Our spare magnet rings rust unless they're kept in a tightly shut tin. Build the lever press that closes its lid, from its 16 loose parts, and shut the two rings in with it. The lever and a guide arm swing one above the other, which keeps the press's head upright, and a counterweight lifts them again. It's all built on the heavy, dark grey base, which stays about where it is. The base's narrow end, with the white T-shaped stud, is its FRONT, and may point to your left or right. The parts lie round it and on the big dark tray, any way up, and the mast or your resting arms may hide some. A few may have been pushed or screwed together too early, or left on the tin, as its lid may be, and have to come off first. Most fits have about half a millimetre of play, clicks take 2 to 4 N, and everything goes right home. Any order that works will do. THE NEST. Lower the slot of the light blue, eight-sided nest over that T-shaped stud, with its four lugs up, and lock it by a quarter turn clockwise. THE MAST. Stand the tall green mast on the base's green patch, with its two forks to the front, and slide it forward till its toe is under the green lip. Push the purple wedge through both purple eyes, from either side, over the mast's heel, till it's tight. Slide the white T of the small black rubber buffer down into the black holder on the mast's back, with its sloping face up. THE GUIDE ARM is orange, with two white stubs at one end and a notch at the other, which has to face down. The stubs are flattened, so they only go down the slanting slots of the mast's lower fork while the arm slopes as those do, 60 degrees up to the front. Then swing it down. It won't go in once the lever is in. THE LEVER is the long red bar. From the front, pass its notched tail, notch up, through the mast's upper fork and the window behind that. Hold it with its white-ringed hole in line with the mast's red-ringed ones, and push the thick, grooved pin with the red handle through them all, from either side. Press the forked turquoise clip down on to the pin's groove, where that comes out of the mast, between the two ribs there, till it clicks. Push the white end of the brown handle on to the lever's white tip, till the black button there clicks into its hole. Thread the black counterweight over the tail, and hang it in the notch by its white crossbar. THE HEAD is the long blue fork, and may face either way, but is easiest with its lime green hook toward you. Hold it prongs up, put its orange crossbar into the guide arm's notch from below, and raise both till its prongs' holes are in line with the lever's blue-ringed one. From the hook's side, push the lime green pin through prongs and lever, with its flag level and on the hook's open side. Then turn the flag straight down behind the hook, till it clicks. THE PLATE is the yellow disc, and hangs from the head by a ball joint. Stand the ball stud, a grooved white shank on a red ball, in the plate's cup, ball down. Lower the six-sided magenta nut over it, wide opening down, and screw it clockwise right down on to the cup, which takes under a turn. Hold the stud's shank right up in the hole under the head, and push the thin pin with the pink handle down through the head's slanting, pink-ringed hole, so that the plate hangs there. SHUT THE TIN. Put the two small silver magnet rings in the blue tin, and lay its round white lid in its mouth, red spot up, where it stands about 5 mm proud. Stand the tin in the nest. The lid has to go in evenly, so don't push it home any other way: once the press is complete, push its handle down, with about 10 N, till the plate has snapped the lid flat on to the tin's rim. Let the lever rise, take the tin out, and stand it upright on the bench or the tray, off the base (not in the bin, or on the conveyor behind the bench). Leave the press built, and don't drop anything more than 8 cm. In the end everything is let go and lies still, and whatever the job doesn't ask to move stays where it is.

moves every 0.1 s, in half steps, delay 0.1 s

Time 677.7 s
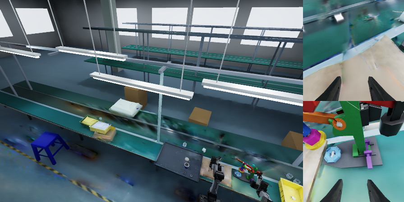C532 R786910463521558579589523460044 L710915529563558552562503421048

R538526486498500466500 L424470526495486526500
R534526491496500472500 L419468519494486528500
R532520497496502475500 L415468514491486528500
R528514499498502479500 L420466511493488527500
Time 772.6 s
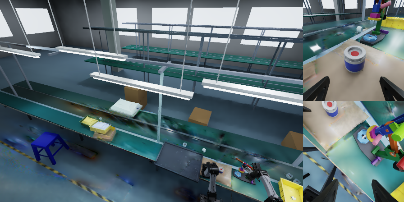C532 R760878463503592539590480539060 L702921507596518523523500403089

R530498500510504487500
R528498499510502487500
R528498499508502489500
R527498500507502488500
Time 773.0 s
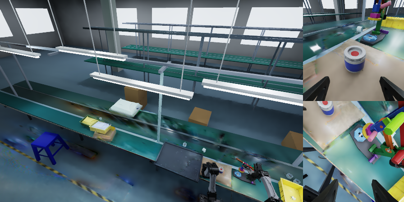C532 R763877461506591541590477537060 L702921507596518523523500403089

R522502504506502489500
R516502505506500489500
R515504506506500492500
R514504505506500492500
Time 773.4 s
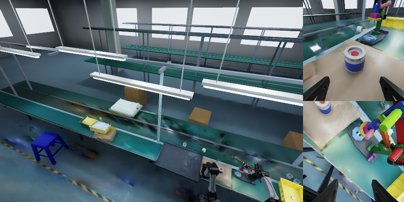C532 R764876461508591541590476536060 L702921507596518523523500403089

R512504507506500492500
R512504507506498492500
R511502508506498492500
R510498510505500494500
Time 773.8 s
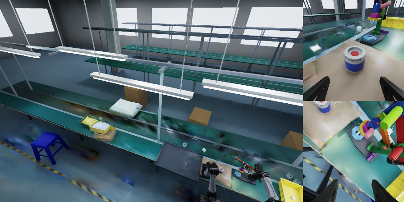C532 R765877460509590542590474536060 L702921507596518523523500403089

R506498509
R504498505
hold
hold
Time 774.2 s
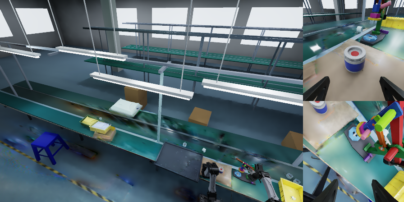C532 R766877461512589544589471535060 L702921507596518523523500403089

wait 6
L505500504503500500500
L510500507
L514500508
L516502509504498498500
L517506507
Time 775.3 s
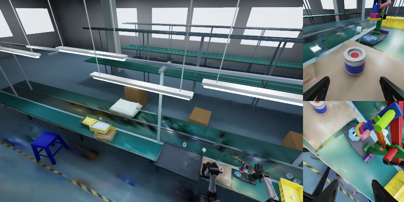C532 R766877462512589544589471535060 L703920507596518522522502403089

L517510507
L515516506498498496500
L515518506495498496500
L517518507495498496500
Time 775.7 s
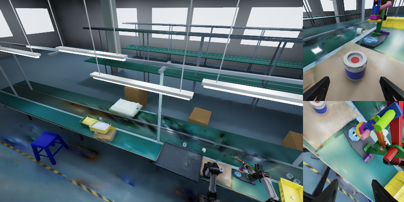C532 R766877462512589544589471535060 L706920508596516523522504403089

L520516507
L520518507496498495500
L520520507495498496500
L518520506495498496500
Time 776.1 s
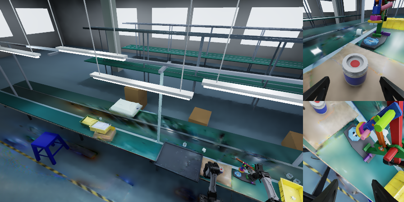C532 R766877462512589544589471535060 L710920509596515522522503402089

L518516506495496496500
L515516506497496498500
L515520506495496496500
L515518506
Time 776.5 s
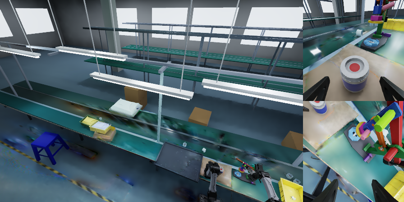C532 R766877462512589544589471535060 L713921509597514522522502402089

L517520507
L515518506
L517518507
L515520506
